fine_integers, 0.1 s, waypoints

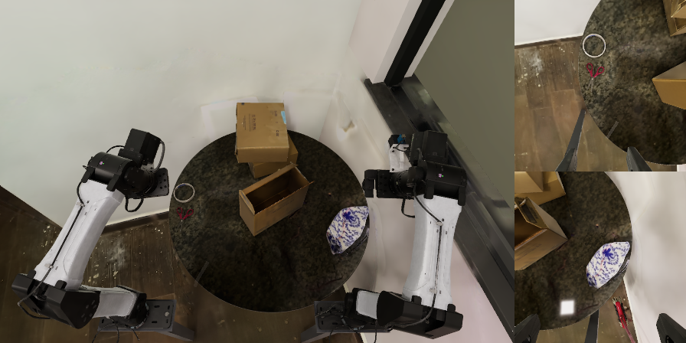R 273 -352 426, 45 2 -89, 0 -100 -2, 95. L 285 240 378, 37 -1 -93, 12 -99 6, 41. Camera -116 -15 1114, 53 -2 -85, 0 -100 2
27265,-35240,42614,-30334,84,-7288,9460,28479,23997,37790,30465,1925,5810,4075

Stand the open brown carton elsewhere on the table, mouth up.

27265,-35239,42614,-30334,84,-7288,9460,28976,20164,35746,30570,3236,5563,3974
